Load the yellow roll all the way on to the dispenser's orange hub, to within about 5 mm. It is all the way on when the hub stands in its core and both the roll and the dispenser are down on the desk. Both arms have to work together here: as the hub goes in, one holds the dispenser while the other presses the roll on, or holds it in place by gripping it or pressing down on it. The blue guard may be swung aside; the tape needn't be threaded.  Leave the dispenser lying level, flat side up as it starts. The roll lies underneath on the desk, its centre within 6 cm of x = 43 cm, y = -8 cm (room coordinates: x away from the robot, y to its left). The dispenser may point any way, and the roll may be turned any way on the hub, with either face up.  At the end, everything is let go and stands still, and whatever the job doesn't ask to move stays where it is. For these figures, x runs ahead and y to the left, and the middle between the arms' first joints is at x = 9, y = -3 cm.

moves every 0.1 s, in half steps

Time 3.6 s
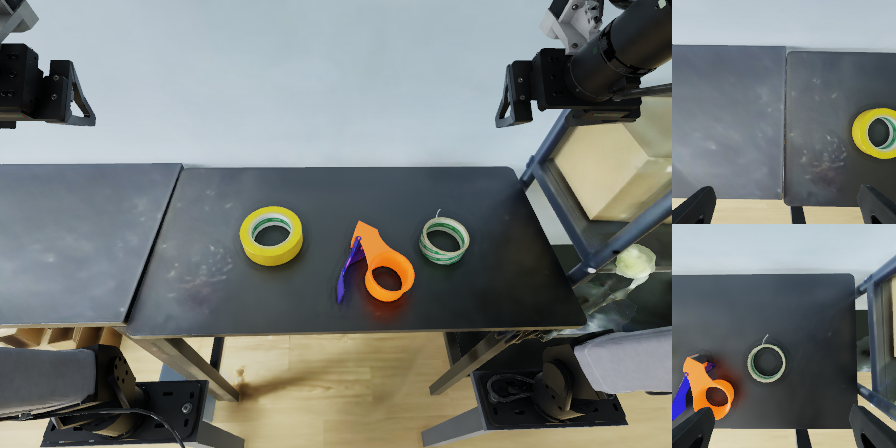C553 R566566345499589546600500503092 L415564341499587549600500502092

R482516487490492498500 L522518500492492499464
R464530475480486496500 L544536502485484495464
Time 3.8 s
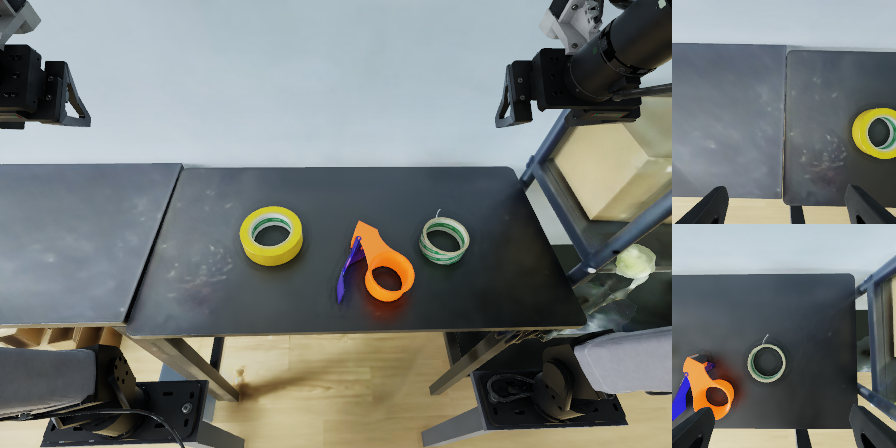C553 R565566345498589546600500504092 L417566341499588547600500503067

R452546463474482495500 L564552504479480494481
R445560453470482495500 L562558503479474494500
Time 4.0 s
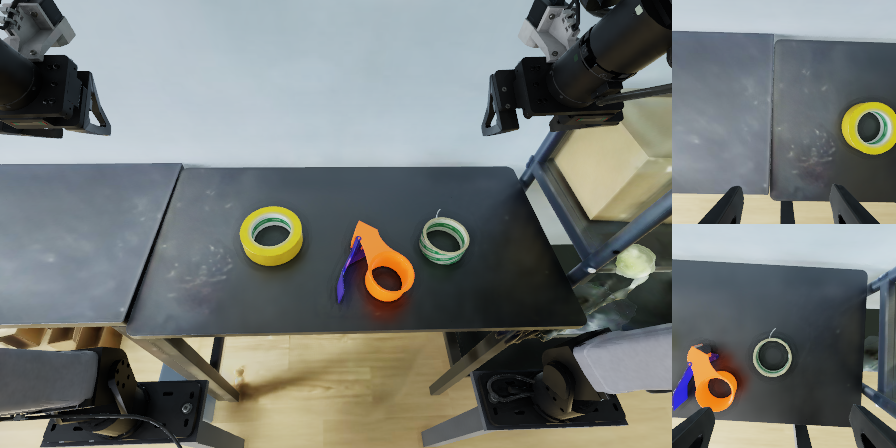C553 R561569344497591542599498511092 L424570342500591542600498504057

R449564446470486495500 L558560503481470494500
R467546457476494496500 L535542500489474496500
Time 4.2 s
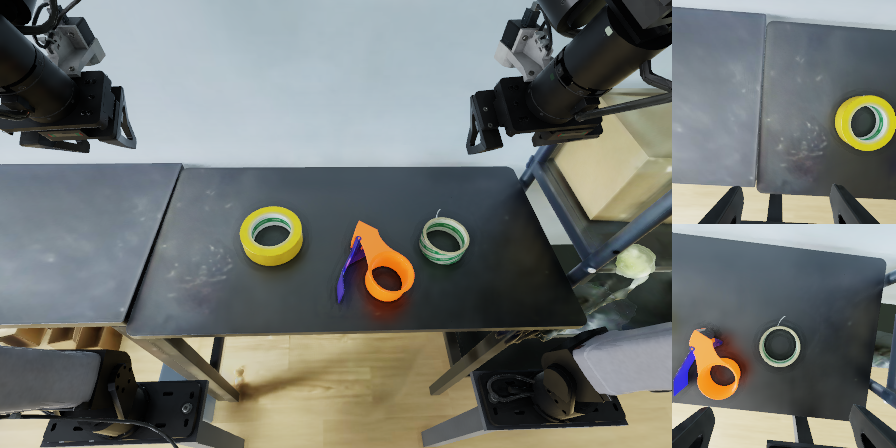C553 R558573341496593537599498515092 L428574341499593537600498507057

R467546459476496498500 L536540505490474498500
R465550457476494498500 L541542510492474499500
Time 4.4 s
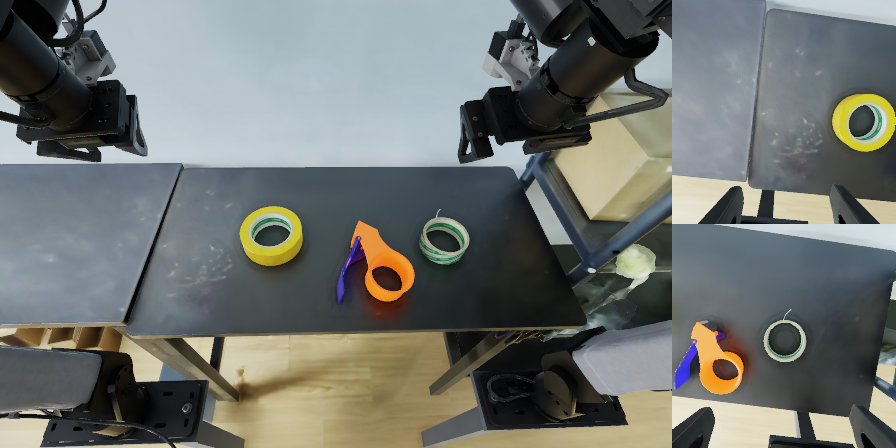C553 R554576339496594533598498518092 L432578341498594533599497514057

R453562447472490497500 L559554513488476498500
R465546459476494498500 L538542513492478497500
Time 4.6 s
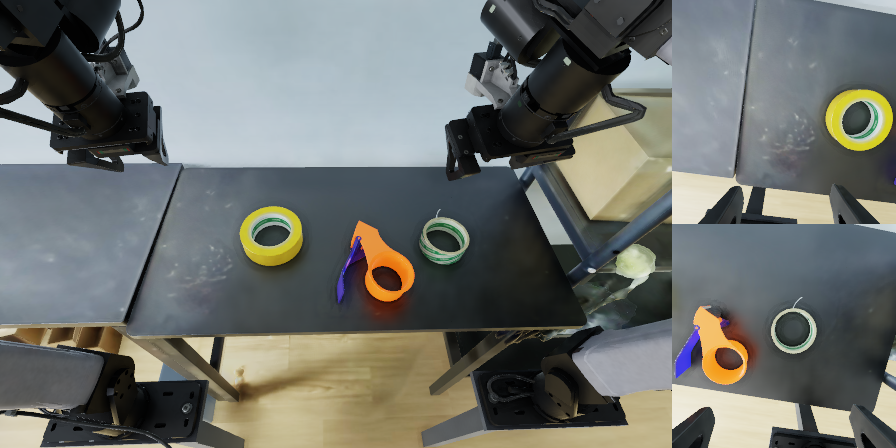C553 R551580335496596528598498522092 L437583341498596528599497517057

R464546461478494498500 L536542513492476497500
R462550461476494498500 L541546511492476497500
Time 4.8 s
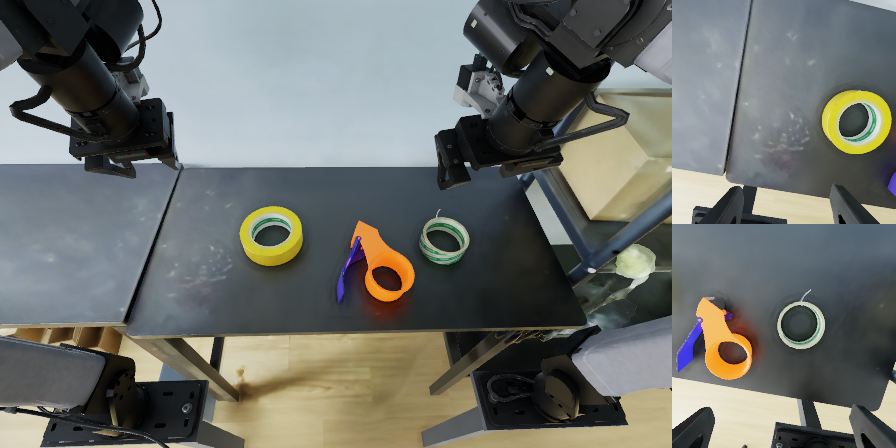C553 R548583333496597524597498524092 L440586341497597526598497522057

R454562453474490497500 L557558510488478498500
R464546465478494498500 L541546510490482498500
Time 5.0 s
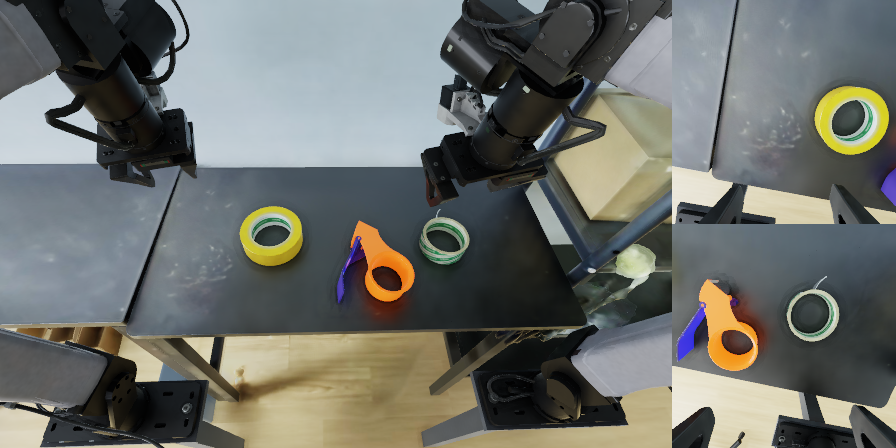C553 R545587330497598518596498528092 L445590341497598521597497525057

R465548467480494498500 L539548509492478499500
R461550467480494498500 L539552507492478499500
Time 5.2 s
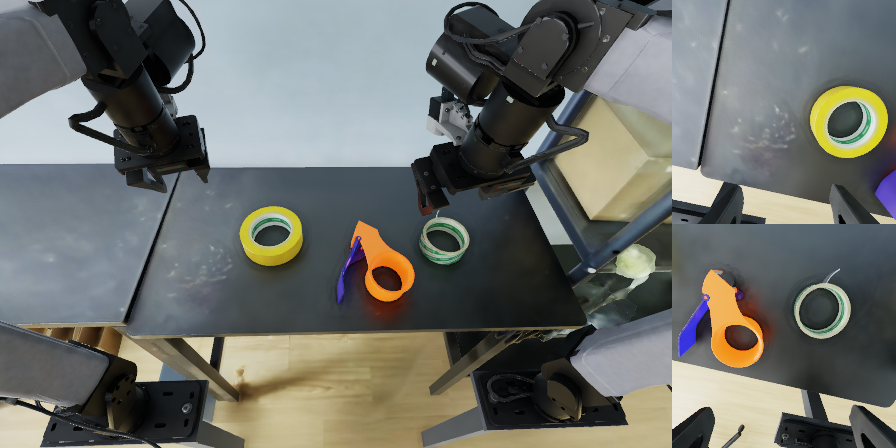C553 R543590328497599515595498530092 L447594342497598519596497529057

R455564459476490498500 L552566505486478497500
R465550467480494498500 L537552507490482498500
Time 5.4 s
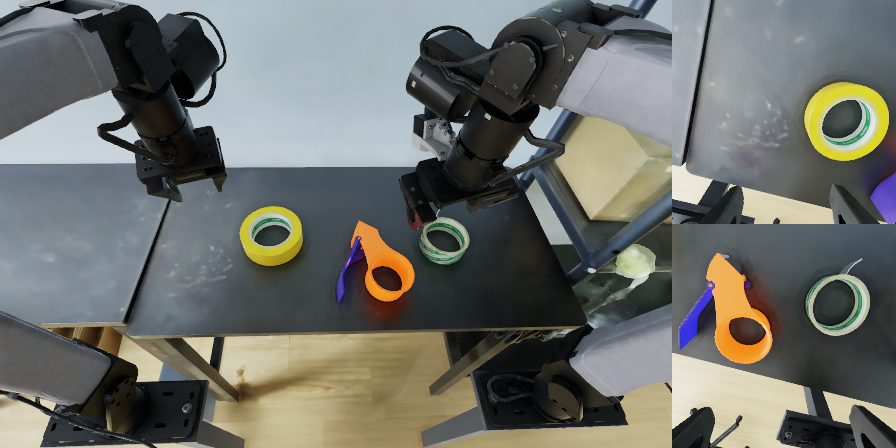C553 R539595326498600509594499533092 L451599342496599515595499532057

R467552470480494498500 L537554507491480496500
R467556468480494500500 L540558505489480494500
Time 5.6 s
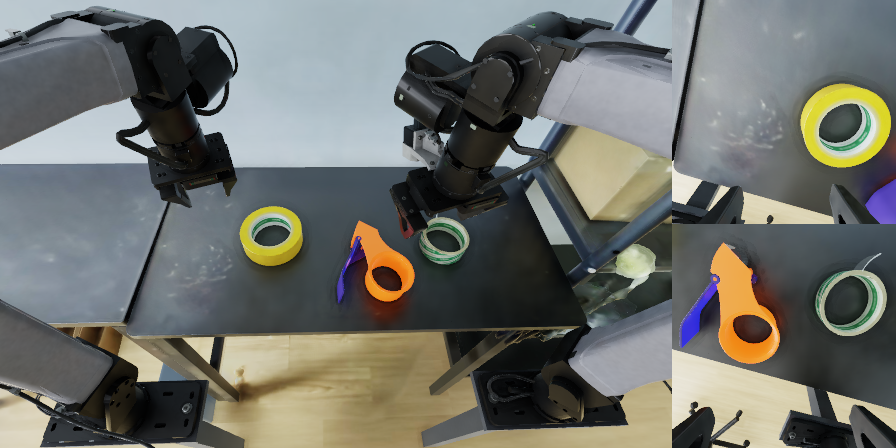C553 R537598325498600506594500535092 L453603343496599513593499537057

R462570463474490497500 L548572503485480493500
R471554468478492498500 L541558499487484496500
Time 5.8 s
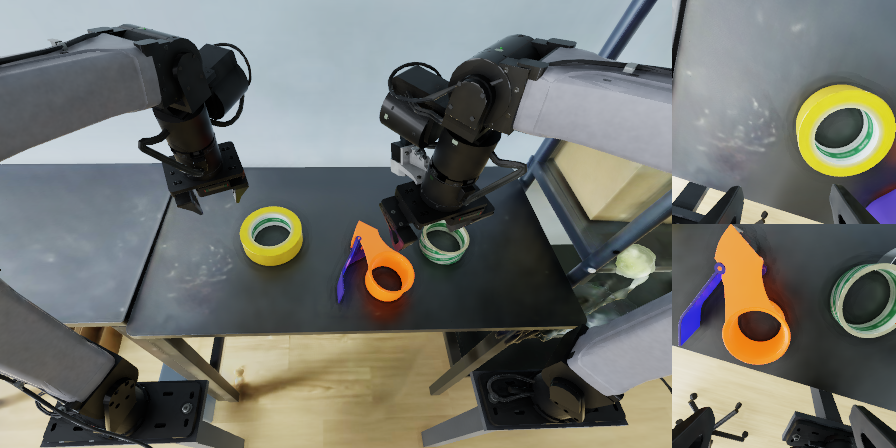C553 R535602323498600503593501537092 L455607343495599510592500540057

R476550473480492498500 L535554498487484494500
R482544474480492498500 L531548498487484492500
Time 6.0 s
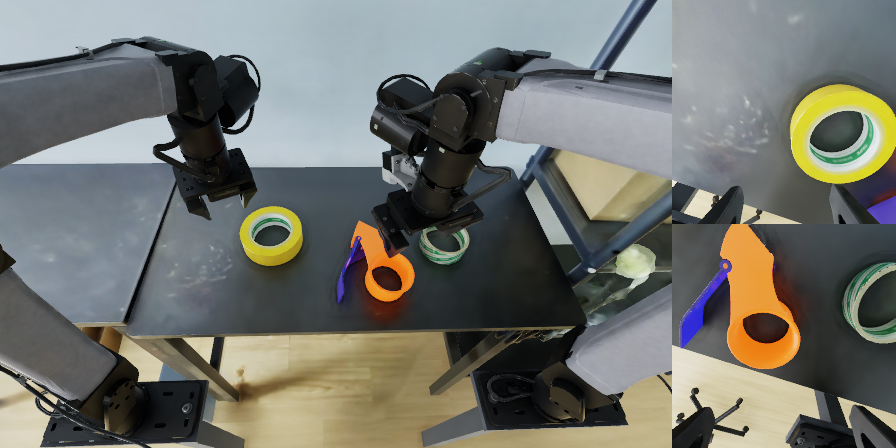C553 R532607322498600499592502539092 L457612344496600507590501544057

R485548473478490498500 L527552495485484491500
R487546473478488496500 L526550491485486493500
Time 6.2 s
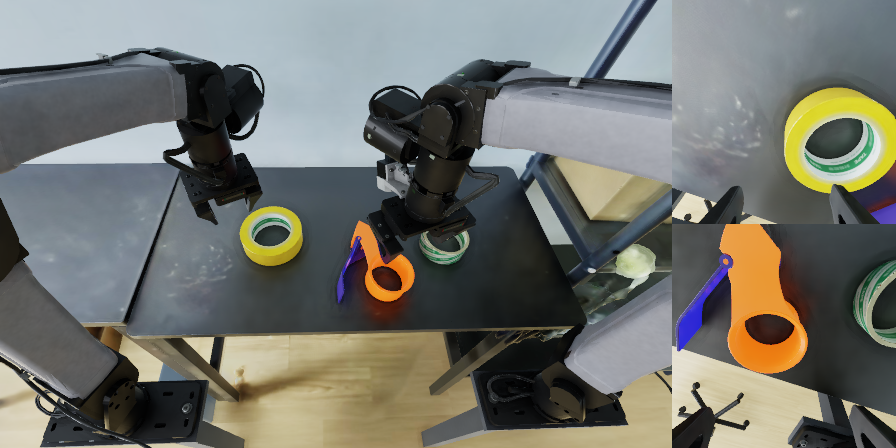C553 R531610321499600495592503540092 L459616344497600505588501547057

R491534474482488497500 L522536490489490494500
R494528477486490497500 L520530489491494494500
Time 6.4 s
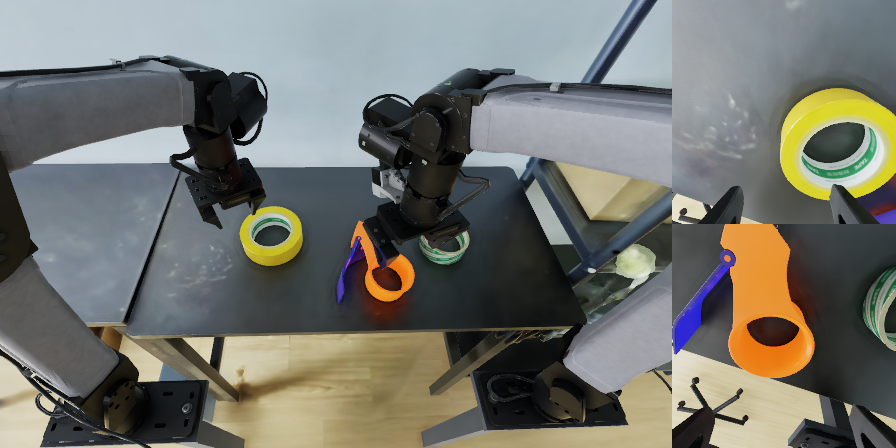C553 R530612321499600493591504541092 L460618345497600503587501549057

R498526477488492498500 L516528491491496494500
R502526478488494498500 L514530488491496496500
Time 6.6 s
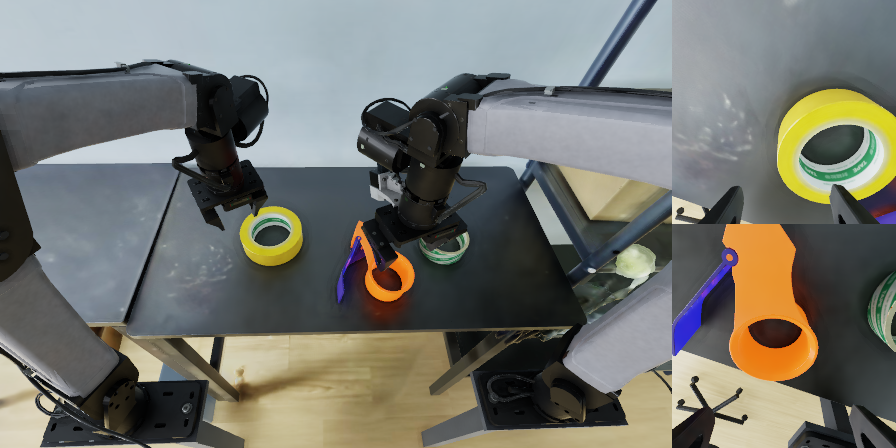C553 R530614321499600492591504542092 L460619345498600503587500550057

R502526478488494498500 L512530488491496496500
R502526480488494498500 L510528488492498497500
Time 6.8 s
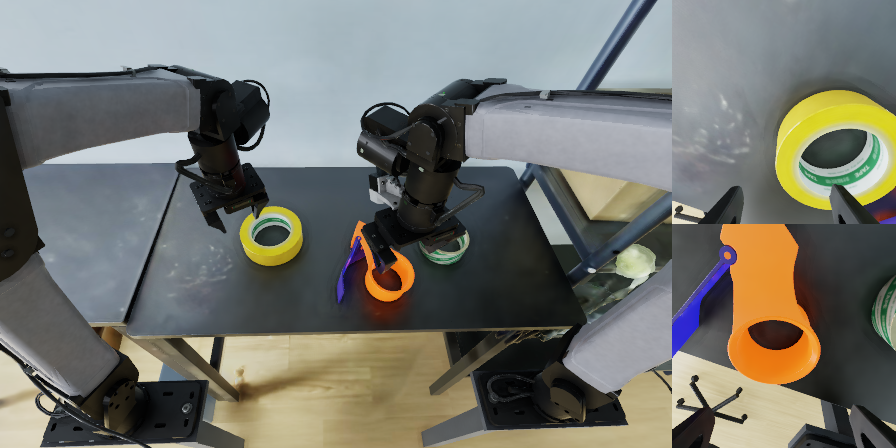C553 R530615320499600491590505543092 L460621345498600502586500550057

R502524480489494496500 L512526488492498497500
R502522480489494496500 L512524488492498497500
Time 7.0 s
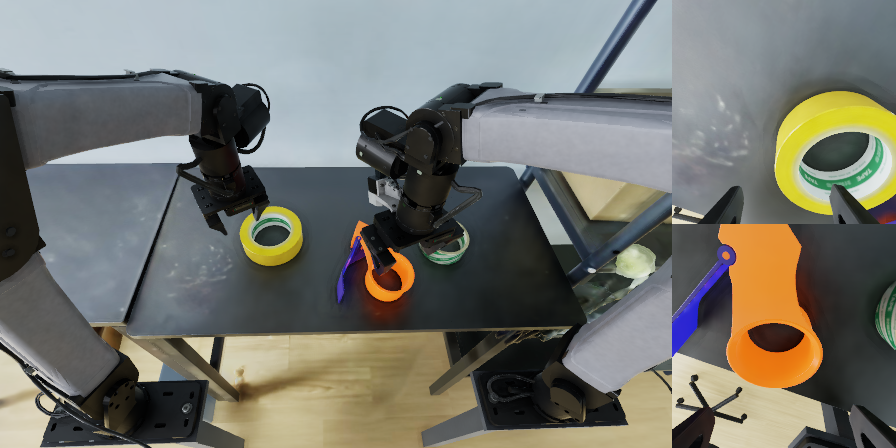C553 R530616321499600491590505543092 L461623345499600502586500551057

R502516480489494496500 L510518490492498499500
R504512478489494496500 L510514488492500499500
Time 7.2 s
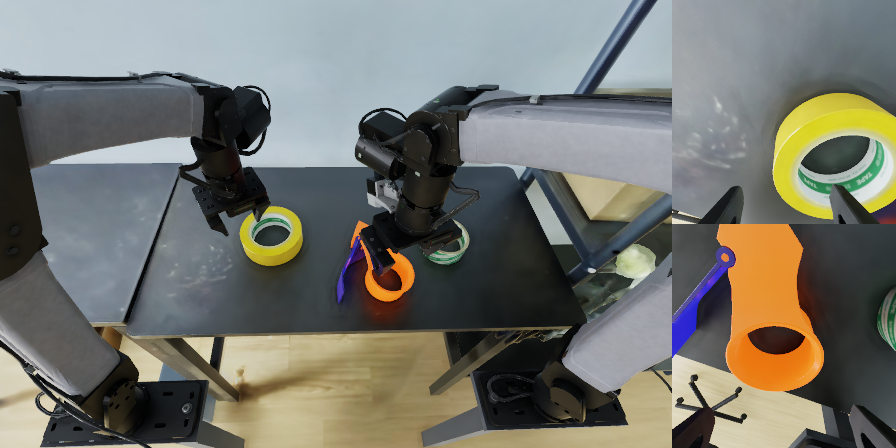C553 R529617321499600491590505543092 L461623345499600502586500551057

R504510478489496496500 L508510487492500499500
R504508478489496496500 L508508487492500499500
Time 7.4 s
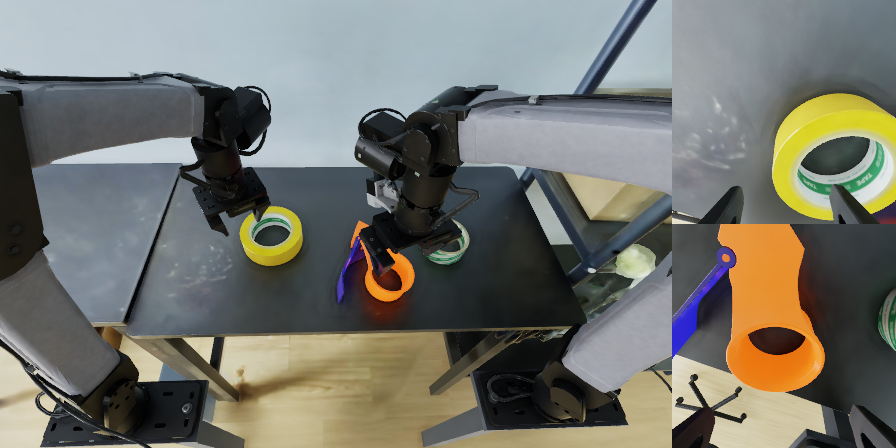C553 R529617321499600491590505543092 L461624345499600502586500551057

R506508479489496496500 L508508487492500499500
R506508479489496496500 L509508485492500499500
R506508479491496496500 L509508485492500499500
R506508479491496496500 L508508487492500499500
R506508479491496496500 L508508487492500499500
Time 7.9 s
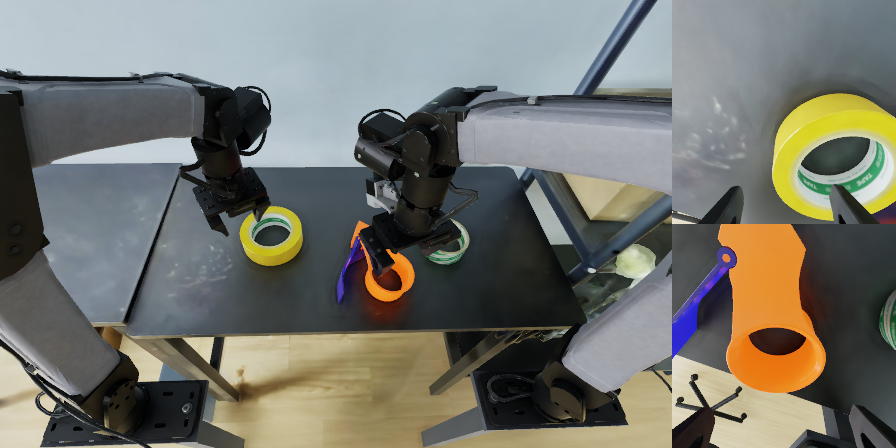C553 R529617321498600491590505543092 L461624345499600502586500551057

R506506479489496496500 L508508487492500499500
R506506479489496496500 L508508487492500499500
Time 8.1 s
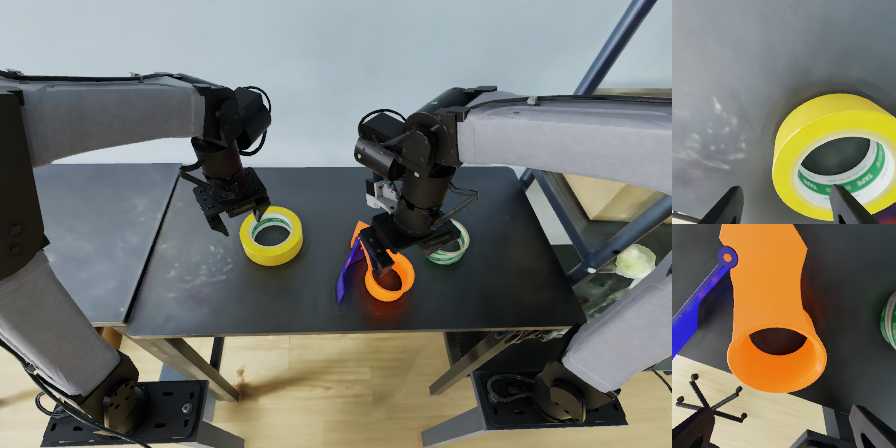C553 R529618321498600490590506543092 L461624345499600502586500551057

R508506479491496494500 L508508487492500499500
R508506481491496494500 L508506487494500499500
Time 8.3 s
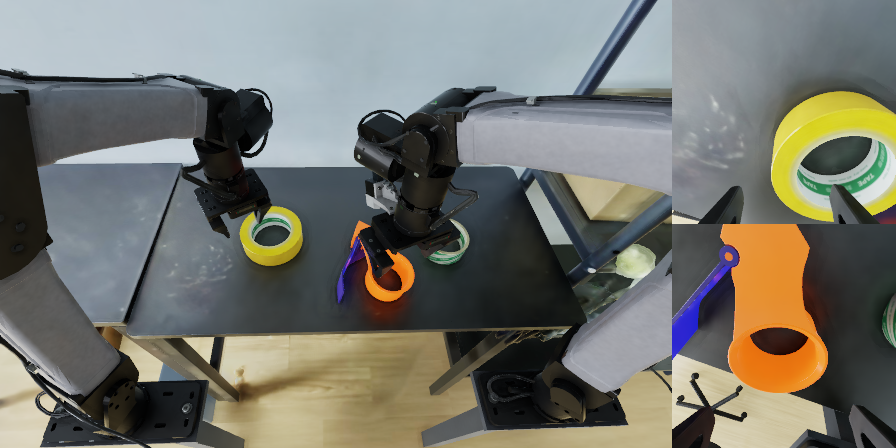C553 R529618320498599490590506544092 L461625344499600500586501551057

R508504481491496494500 L504502489
R509504481491498494500 L501500492
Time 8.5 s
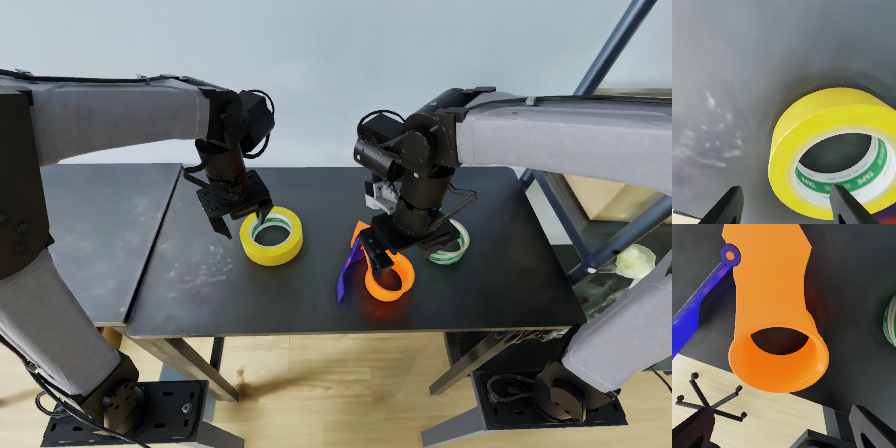C553 R529618320498599490590506544092 L462625344499600500586500551057

R509504483491498494500 L499500494
R509504483491498494500 L497500493
R509504483491498494500 L497500493
R509504481491498494500 L497500493
R509504483491498494500 L497500493
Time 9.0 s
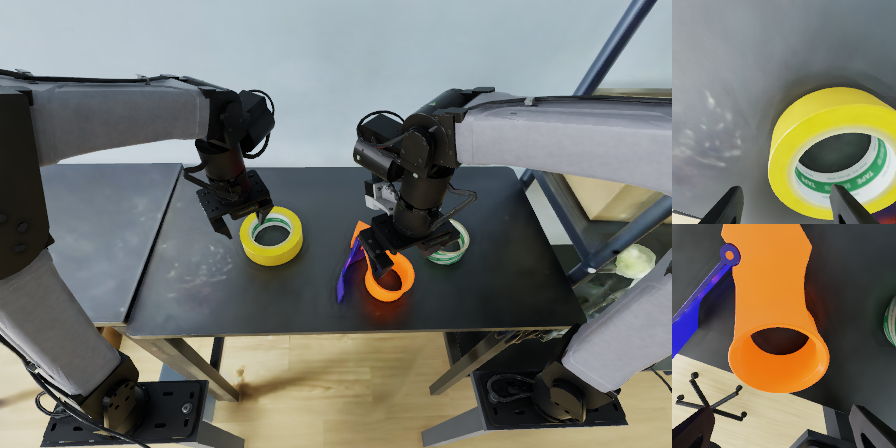C553 R529618320498599490590506544092 L462625344500600500586500551057

R509504483493498495500 L497500493
R509502483493498495500 L497500493
R509502483492498497500 L497500493
R509502483492498497500 L497500493
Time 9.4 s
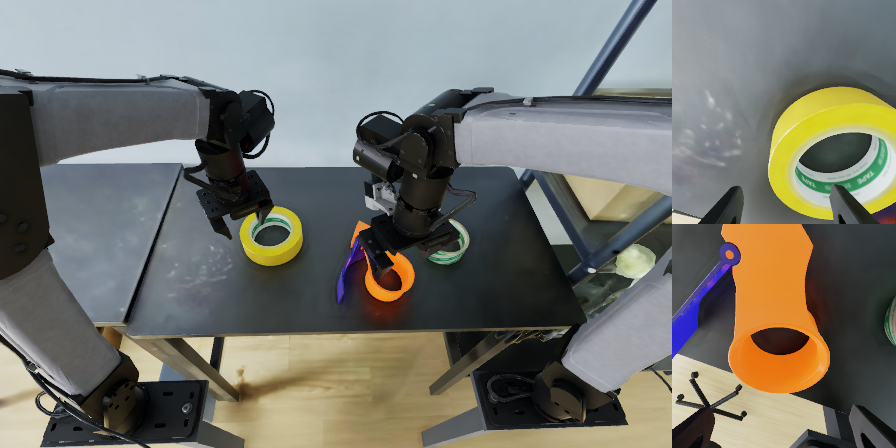C553 R529618320498599489590506544092 L462625344500600500586500551057

R509502483493498495500 L499498496
R509502485493498495500 L499498496
R509502485493498495500 L499498496
R508522477492498497500 L500510490
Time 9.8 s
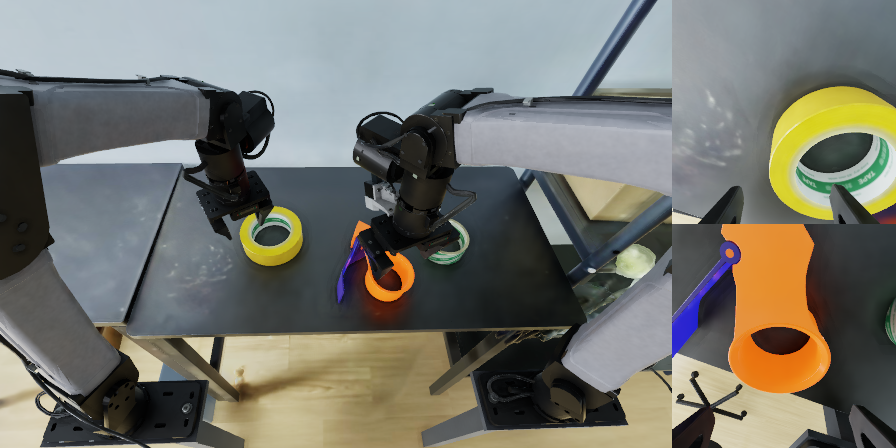C553 R529618320498599489590506544092 L462625344500600500586501551057

R505542470494496497500 L503524486
R500564480494496497500 L504540489
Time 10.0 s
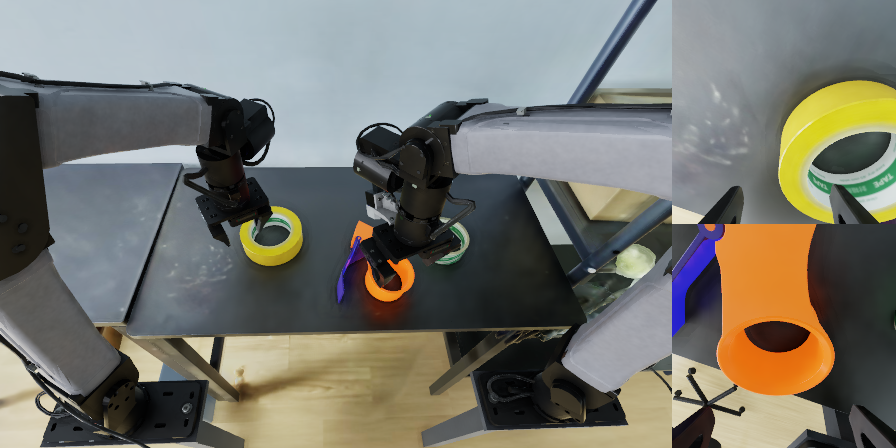C553 R530622317501599487589505545092 L461628341498600496586504551057

R486572497 L508544501
R475554524 L510542512507500495500
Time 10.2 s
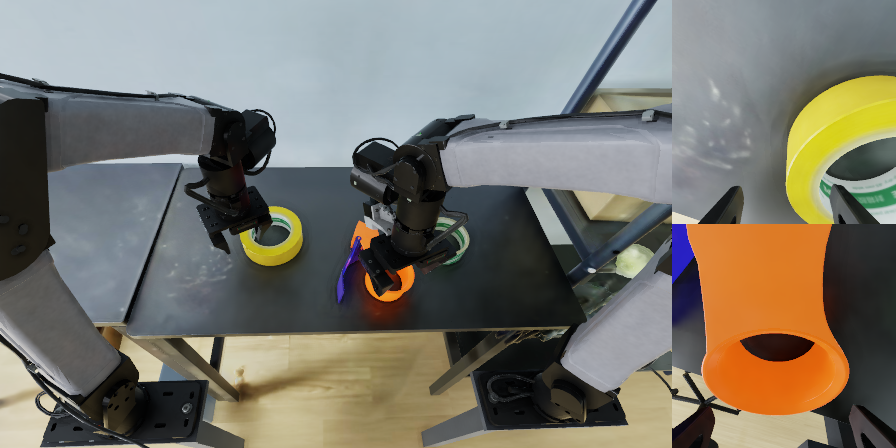C553 R530628317502599486589505546092 L461631339498600495586504551057

R473538536 L511540518507500495500
R474514540503500507500 L513532521507500495500
